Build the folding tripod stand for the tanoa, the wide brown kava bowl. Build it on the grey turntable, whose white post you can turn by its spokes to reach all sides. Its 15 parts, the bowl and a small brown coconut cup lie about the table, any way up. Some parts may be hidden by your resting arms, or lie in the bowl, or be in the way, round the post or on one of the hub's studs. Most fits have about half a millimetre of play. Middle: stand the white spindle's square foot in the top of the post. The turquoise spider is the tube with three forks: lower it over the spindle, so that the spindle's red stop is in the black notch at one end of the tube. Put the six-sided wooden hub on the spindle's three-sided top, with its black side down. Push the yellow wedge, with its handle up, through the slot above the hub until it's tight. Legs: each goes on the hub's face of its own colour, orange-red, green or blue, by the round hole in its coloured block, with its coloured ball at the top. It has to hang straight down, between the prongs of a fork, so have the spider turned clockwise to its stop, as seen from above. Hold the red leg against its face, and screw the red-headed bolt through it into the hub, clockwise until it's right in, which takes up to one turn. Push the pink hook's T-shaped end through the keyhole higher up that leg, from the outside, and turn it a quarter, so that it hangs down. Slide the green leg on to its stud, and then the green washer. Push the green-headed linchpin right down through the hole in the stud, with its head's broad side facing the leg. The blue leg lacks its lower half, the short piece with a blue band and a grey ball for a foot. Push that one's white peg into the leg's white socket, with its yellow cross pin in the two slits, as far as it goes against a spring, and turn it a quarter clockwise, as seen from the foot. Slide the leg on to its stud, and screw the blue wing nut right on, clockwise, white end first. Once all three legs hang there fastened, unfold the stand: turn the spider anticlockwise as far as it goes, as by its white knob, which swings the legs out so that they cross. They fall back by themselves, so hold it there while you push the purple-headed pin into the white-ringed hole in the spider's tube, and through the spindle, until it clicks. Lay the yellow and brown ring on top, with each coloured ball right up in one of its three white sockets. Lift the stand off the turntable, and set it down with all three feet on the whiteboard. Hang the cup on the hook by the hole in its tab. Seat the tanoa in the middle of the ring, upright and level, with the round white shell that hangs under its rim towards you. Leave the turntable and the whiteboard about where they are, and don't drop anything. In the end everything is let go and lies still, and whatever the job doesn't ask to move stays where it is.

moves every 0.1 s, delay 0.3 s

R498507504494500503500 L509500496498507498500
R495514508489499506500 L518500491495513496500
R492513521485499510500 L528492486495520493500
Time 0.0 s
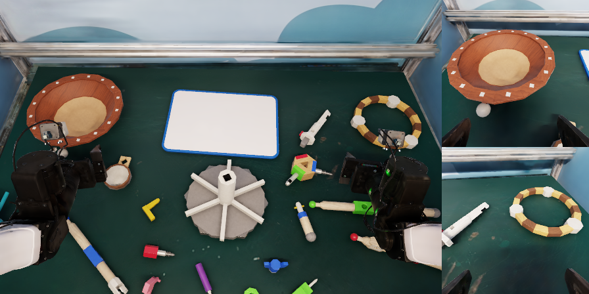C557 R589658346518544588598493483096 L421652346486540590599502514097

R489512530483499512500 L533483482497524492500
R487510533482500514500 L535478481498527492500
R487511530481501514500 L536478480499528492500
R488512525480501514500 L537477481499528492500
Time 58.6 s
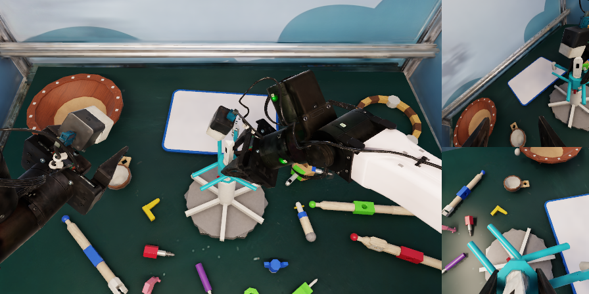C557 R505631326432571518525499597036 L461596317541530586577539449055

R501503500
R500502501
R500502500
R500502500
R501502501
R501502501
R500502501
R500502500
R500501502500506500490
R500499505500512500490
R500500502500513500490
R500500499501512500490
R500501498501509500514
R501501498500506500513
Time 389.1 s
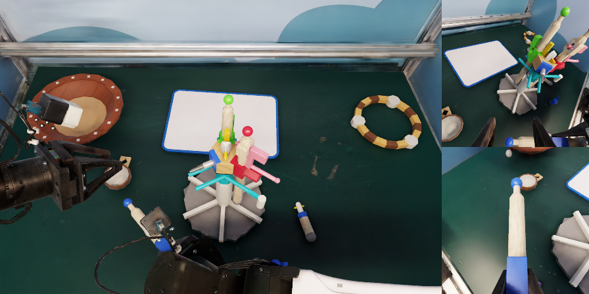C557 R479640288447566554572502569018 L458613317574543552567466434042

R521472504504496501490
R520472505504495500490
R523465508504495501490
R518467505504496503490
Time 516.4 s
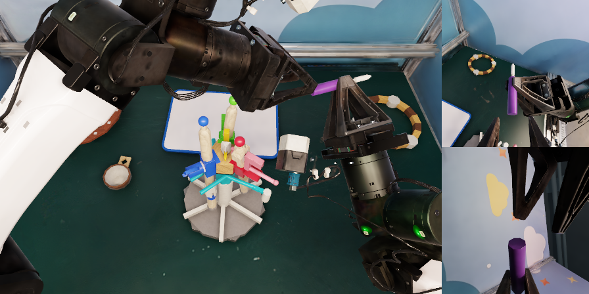C557 R541577326473450582514413452012 L529574323588545516530475408034

L512512502
L511513503
L511512503
L511512502498501502500
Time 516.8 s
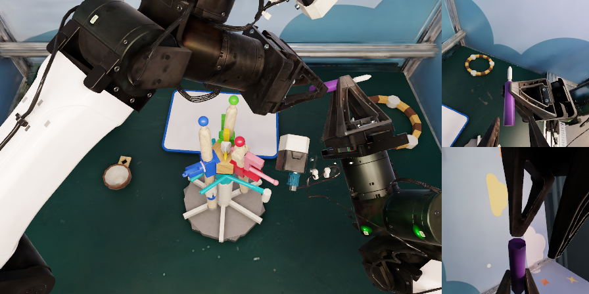C557 R541577326473450582514413452012 L532575322588545515529474408034

L510512502
L508512502
L505511500498501502500
L503509499
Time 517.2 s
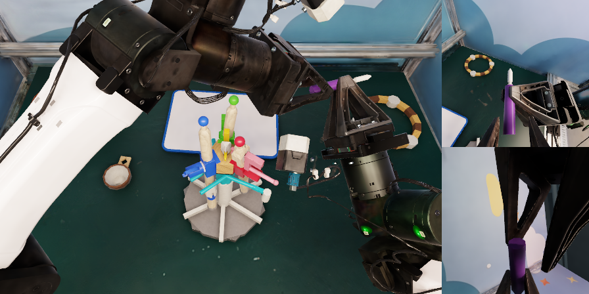C557 R541577326473450582514413452012 L534576323588545515529474408034

L503509498
L503509498
L503509499
L502507499
L501506500
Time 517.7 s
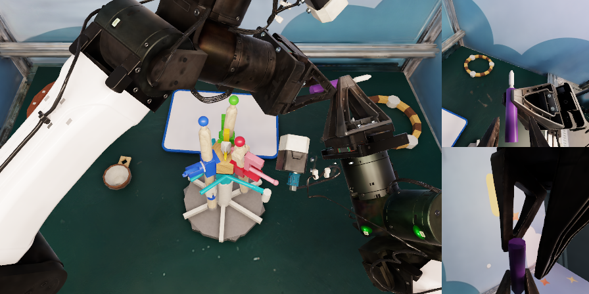C557 R541577326473450582514413452012 L535577324588545515529474408034

L501505500
L501503500
hold
hold
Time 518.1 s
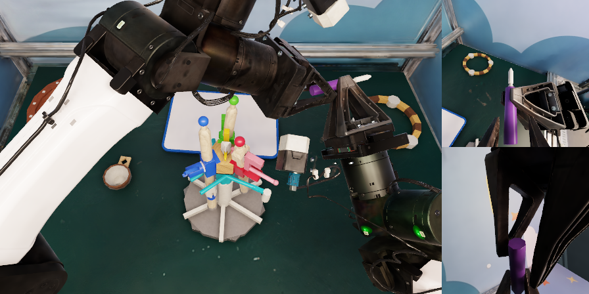C557 R541576326473450582514413452012 L536579323587547514529473408034

hold
L501499500500500500467
L500499500500500500467
L500499500500500500487
L501499499500500500489
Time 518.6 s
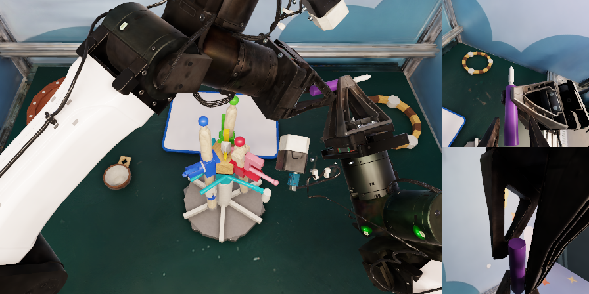C557 R541576326473450582514413452012 L536579323587547514529473408024

L501499499500500500489
L501499499500500500489
hold
hold
hold
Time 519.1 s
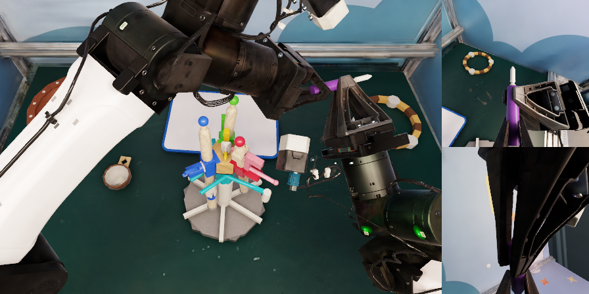C557 R542576326473450582514414452012 L536579324587547514529474408012

hold
R500500500500499500515
R500500500500499500515
R500500500500500500513
L498498502
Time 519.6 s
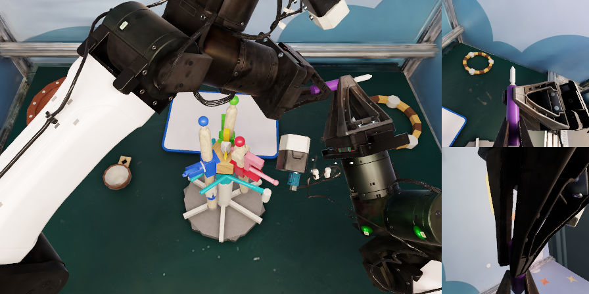C557 R542576326473450582514414452013 L536579323587547514529474408012

L496498504
L496498504
R501503496 L497499503
R502506493 L497499502
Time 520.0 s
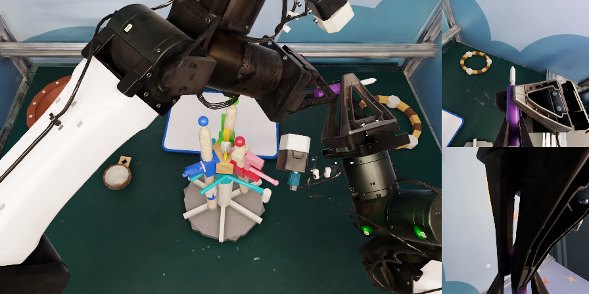C557 R542576326473450582514414452026 L537580322587547513528473408012

R503510488 L497499502
R503515487 L498499502
R503517489 L498499501
R504515492
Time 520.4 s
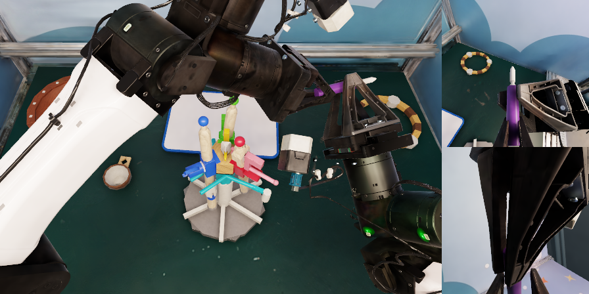C557 R542575325474448581515414451026 L537579322587547513528473408012

R503515493498501498500
R503517494497501498500
R502517494497501498500
R502517495497501498500
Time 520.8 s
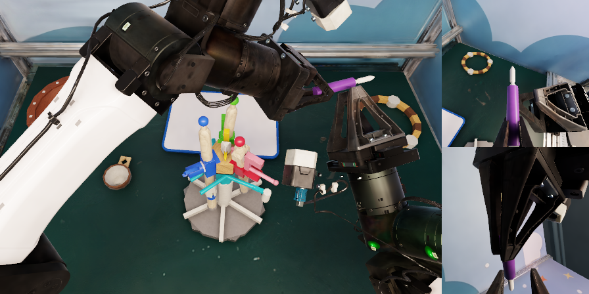C557 R543576321473447581516415450026 L536579323587547514529473408012

R501518497497502497500
R500517500497502497500
R500515501497502497500
R500513502497502497500
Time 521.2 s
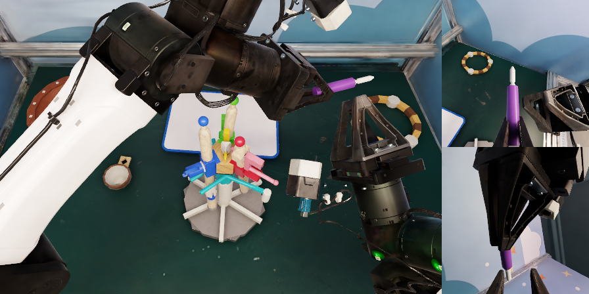C557 R544577318473447580517415450026 L536579323587547514529473408012

R500512502497502498500
R500513502497501498500
R500513502497501498500
R500511502497501498500
R500506502
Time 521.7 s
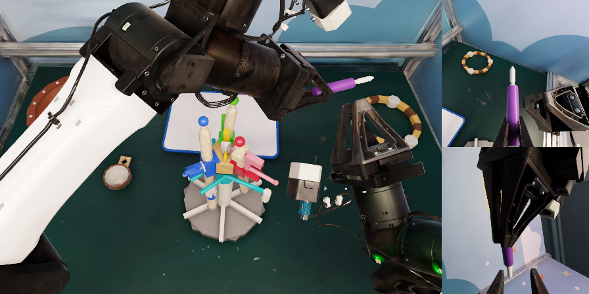C557 R544578317473447580517415450026 L536580323587547514529473408012

R500503501
R499503501
R499503501
R499502501
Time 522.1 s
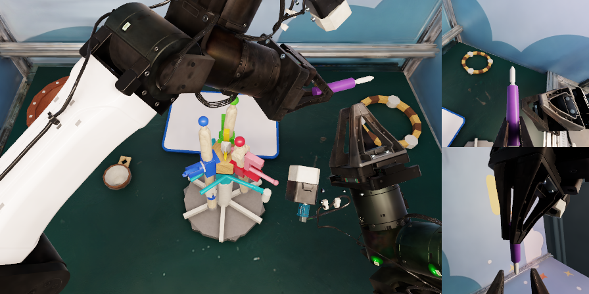C557 R544581318473449582515414451026 L536580323587547514529473408012

hold
hold
hold
hold
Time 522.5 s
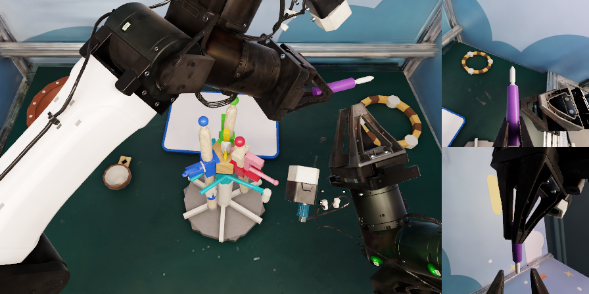C557 R544581318473450582515414452026 L536580323587547514529473408012

hold
R498507501494497502500 L490496499501498499490
R496515503487494504500 L479493499503497499490
R497518502483491507500 L466491496504494500490
R497518501481491509500 L459487495506493499490
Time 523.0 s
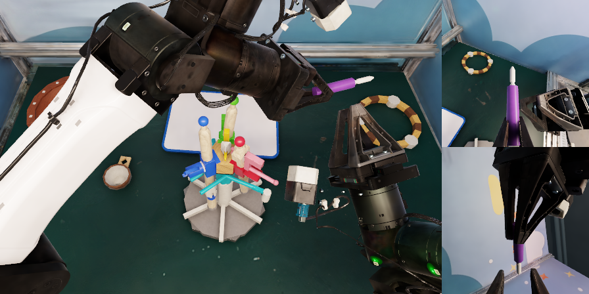C557 R544582318472450582514413453026 L536580323587547514529473408012

R497516501482491509500 L462488495506493499490
R496513500483492510500 L464495493506494500490
R497509499484492511500 L465503494505494501490
R498505498485493512500 L465510493503494502490
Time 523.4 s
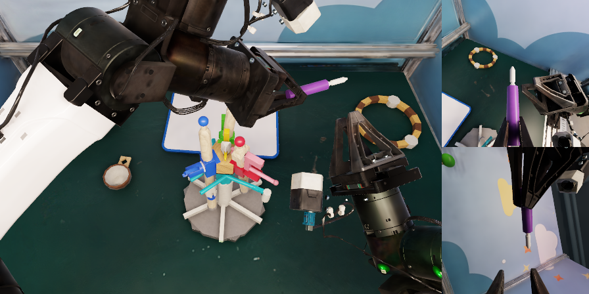C557 R544585317469460586522409465026 L525578320585548519534475409012

R499502497485494513500 L464512492503493502490
R499503496485494514500 L464511491504493501490
R498503496485494513500 L465513490504493501490
R499505496485495513500 L466515490504493501490
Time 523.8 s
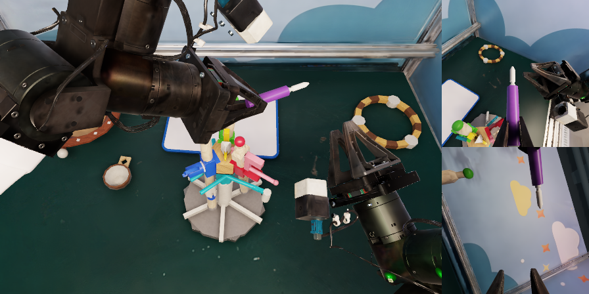C557 R544589316466470589532407481026 L512577316583549526540479411012

R499504495485496514500 L468518490504493501490
R498505495485496514500 L470520491503494502490
R498505495485497514500 L470523491503494502490
R499504495485497514500 L471526492503494502490
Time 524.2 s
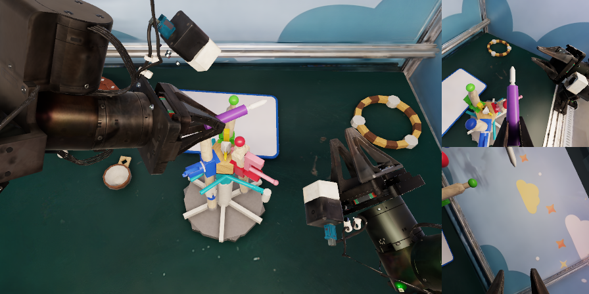C557 R543591313464478591543410496026 L499581310581549533547483413012

R499503495486498514500 L472529491502494502490
R500504494486499514500 L474530491502494502490
R499504493485499514500 L475531491502494502490
R500504494485499514500 L476532492502494502490
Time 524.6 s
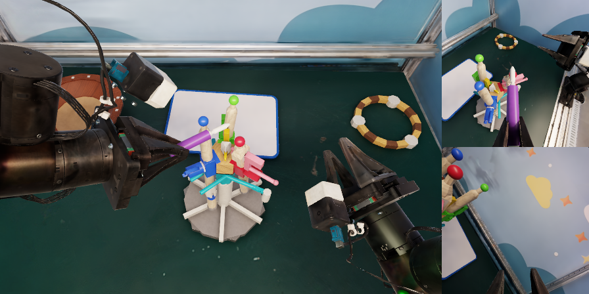C557 R542595312461488592552416511026 L488588304577550540552486416012

R500504494485500515514 L477535492502494502490
R499506493484501516514 L479536493502494502490
R498506493486501515507 L482534495501495502490
R498508493484502516500 L485530497501495502490
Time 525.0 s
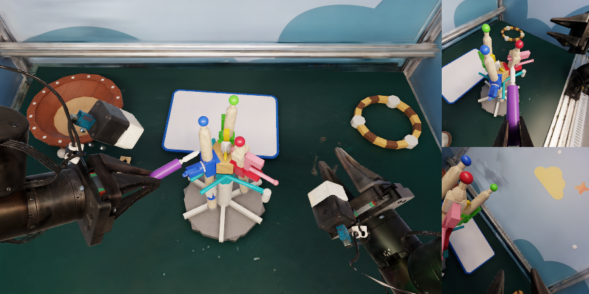C557 R541598310460498592560424525029 L479597298574550545557488419012

R498510492482503518500 L488528498501495502490
R496512491480504519500 L494521501500497501490
R496514491478505520500 L498513504
R495518492477507519500 L501505506
